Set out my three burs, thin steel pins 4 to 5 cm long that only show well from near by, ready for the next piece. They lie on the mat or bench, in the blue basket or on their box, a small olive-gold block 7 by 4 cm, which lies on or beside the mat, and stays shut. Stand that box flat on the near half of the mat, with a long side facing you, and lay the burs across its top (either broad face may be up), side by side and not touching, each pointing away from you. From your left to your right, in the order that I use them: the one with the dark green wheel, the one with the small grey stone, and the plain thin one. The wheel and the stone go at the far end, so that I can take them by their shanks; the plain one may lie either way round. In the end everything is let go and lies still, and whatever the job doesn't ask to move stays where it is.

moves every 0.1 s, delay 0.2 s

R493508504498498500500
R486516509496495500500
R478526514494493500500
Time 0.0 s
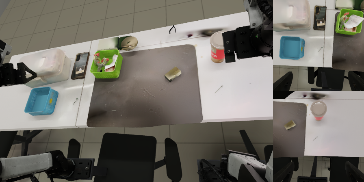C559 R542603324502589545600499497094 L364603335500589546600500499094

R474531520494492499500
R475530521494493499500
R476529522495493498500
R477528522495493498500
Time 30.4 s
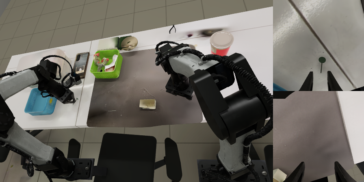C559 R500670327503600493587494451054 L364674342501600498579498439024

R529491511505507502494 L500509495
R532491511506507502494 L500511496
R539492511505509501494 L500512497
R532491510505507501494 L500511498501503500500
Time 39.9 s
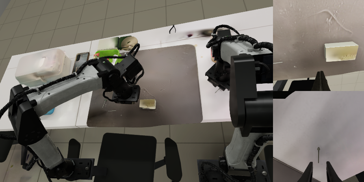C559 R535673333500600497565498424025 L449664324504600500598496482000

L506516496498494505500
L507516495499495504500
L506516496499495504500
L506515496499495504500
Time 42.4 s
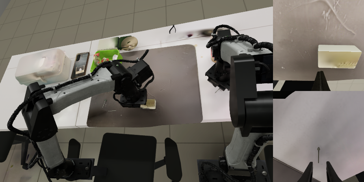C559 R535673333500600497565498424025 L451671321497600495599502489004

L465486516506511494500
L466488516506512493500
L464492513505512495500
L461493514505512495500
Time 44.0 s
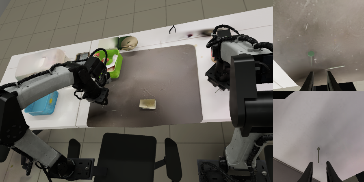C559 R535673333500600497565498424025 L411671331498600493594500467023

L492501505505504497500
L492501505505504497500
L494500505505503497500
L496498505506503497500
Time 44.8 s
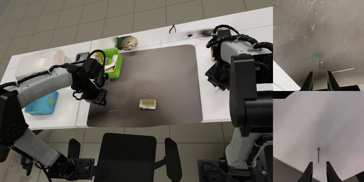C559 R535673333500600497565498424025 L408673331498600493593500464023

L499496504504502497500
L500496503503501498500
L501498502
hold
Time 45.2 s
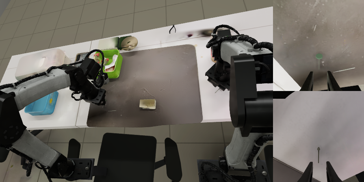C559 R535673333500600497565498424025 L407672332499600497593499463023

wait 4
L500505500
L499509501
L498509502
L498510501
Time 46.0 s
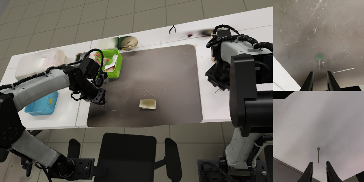C559 R535673333500600497565498424025 L407672333500600498593499462023

L499512500
L499512499
L500512499
L500513500
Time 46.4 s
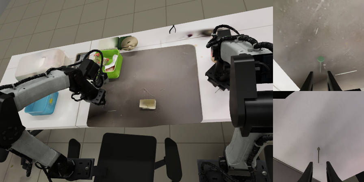C559 R535673333500600497565498424025 L407673333501600499593499463023

L500514500
L499515499
L499513499
L499513498
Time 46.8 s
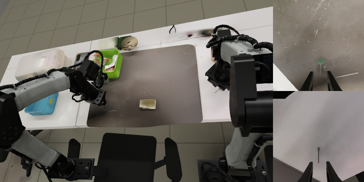C559 R535673333500600497565498424025 L407674333501600500593499463023

L499512498497500501500
L499512498497500501500
L499512497497500501500
L499511497497500502500
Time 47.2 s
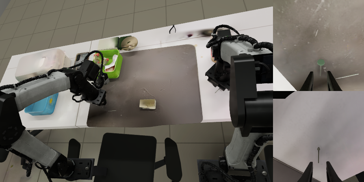C559 R535673333500600497565498424025 L407675333501600501593499462023

L499509497497500501500
L499505498
L500502499
hold
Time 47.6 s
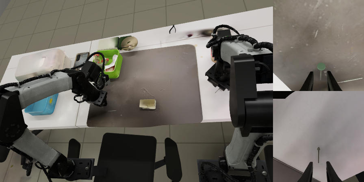C559 R535673333500600497565498424025 L407677333500600499593499462023

hold
L500501500
L500502500
L500503500
L500504500
L500504500
L499504499
L499504498
L499504498
L499503498
L499503498
L499503498
L499503498
L499503498499500501495
L499503498499500501495
L500503498499500500494
L501503498499500500494
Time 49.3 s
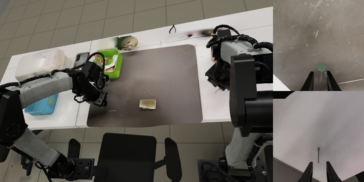C559 R535673333500600497565498424025 L406678333500600499593499463021

L501503498499500500494
L501503497499500500494
L501503497499500500495
L500502497499500500495
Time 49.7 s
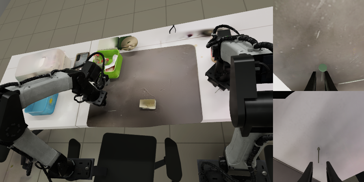C559 R535673333500600497565498424025 L406678333500600499593500463013

L500501497499500500495
L501501497499500500495
L500499497
L501499498
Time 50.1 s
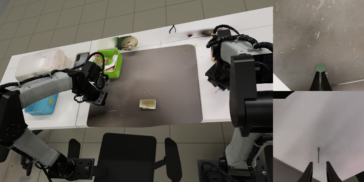C559 R535673333500600497565498424025 L406678333500600499593500463002

L500499498
L500499498
L500495498
L501490498
L501482498
L501473498
L500474498
L502475501
L502477503
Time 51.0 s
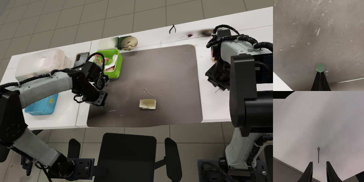C559 R535673333500600497565498424025 L406677332499600497593500463001

L503478504
L503478505503500498500
L504478506503500498500
L503480505503500498500
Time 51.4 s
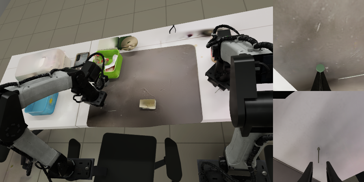C559 R535673333500600497565498424025 L405676331498600495593500463001

L503485503
L501493500
L501499498
L500502499
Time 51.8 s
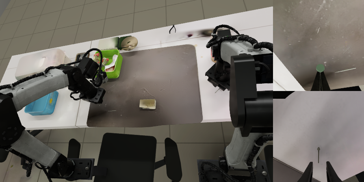C559 R535673333500600497565498424025 L406671333500600499593500463001

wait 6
L511500499500499500500
L521498497500497500500
L534496496500494500500
L542495494500491501500
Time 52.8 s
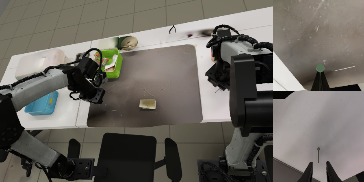C559 R535673333500600497565498424025 L407671333500600498593499463001

L538498492498490501500
L536502490497488502500
L535503489496486503500
L536502489496486503500
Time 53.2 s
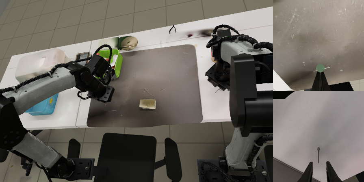C559 R535673333500600497565498424025 L421667332503600502593498464001

L539501489496487503500
L538501489496486503500
L536502489496486503500
L533503489496487503500
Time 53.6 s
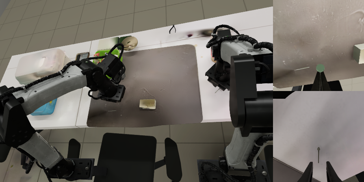C559 R535673333500600497565498424025 L434665329503600501596498471001

L527504489496488504500
L522506491497489504500
L517507491497490504500
L513508492497491505500
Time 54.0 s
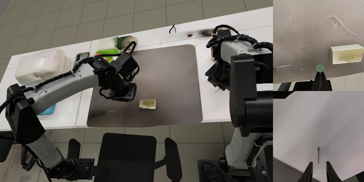C559 R535673333500600497565498424025 L446663327504600501598497479001

L508508494497493505500
L506510495497494504500
L504513495497495504500
L506514495497495504500
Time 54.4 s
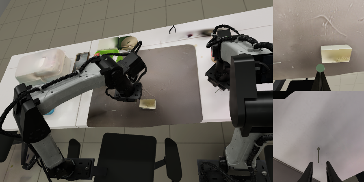C559 R535673333500600497565498424025 L451662325503600501599497484001

L508514495498496504500
L508514495498496504500
L507513495498496504500
L504512497498496504500
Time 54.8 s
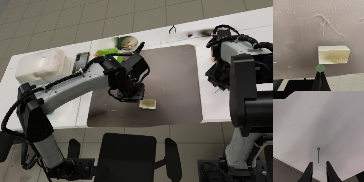C559 R535673333500600497565498424025 L453664325503600500599497486001

L501511497498496504500
L499511497498497504500
L499511497498497504500
L499511497498498504500
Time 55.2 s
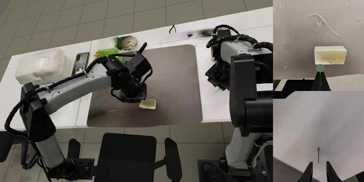C559 R535673333500600497565498424025 L455664324503600500599497487001

L499511497498498504500
L499509497499498503500
L499505498
hold
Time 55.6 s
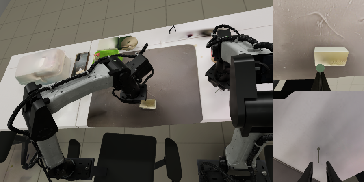C559 R535673333500600497565498424025 L455666324501600499599499489001

hold
hold
hold
L499504500
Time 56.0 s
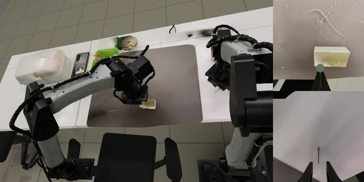C559 R535673333500600497565498424025 L455667323500600498599499490001

L499507500
L498507500
L498508500
L499511500
L499512500
L499513501
L500511501
L501510502
L501508502
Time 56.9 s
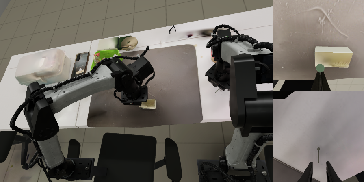C559 R535673333500600497565498424025 L455668323499600498599500490001

L501508502
L501508502
L501508502
L501506502
L500504502
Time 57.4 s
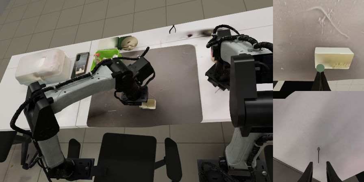C559 R535673333500600497565498424025 L455669323500600498599500490001

L500501502
hold
hold
hold
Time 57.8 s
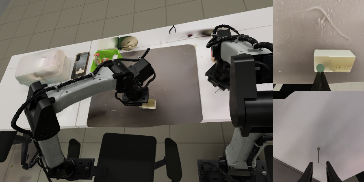C559 R535673333500600497565498424025 L455670323500600498599500490001

hold
L499501500
L499502500
L499503500
L500503500
L500503501
L500502501
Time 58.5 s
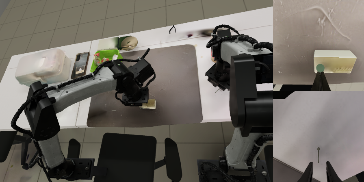C559 R535673333500600497565498424025 L455671323500600498599500490001

hold
hold
L499502500
L499502500
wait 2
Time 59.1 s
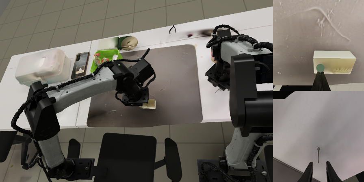C559 R535673333500600497565498424025 L455671323501600498599499490001

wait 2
L500500500500501500509
L500500500500501500509
L500500500500501500507
hold
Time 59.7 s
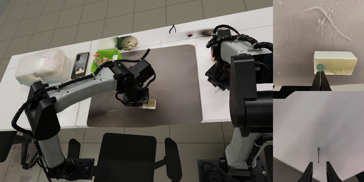C559 R535673333500600497565498424025 L455671323500600498599500490005

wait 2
L500495500
L500491500
L500484500
L500478500
L496475500500503500500
L493473500500506500500
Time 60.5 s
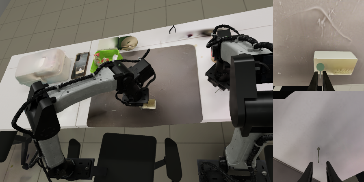C559 R535673333500600497565498424025 L455671323500600498599500490009

L487477499500513500500
L484478499500519499500
L479479500501524498500
L474480499501527498500
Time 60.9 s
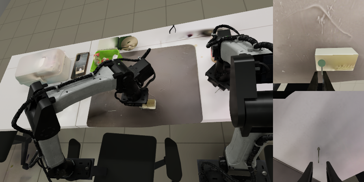C559 R535673333500600497565498424025 L454670323498600497598501482009

L476481500502528497515
L479482501503529496515
L482483503503530495508
L482484504503530494500
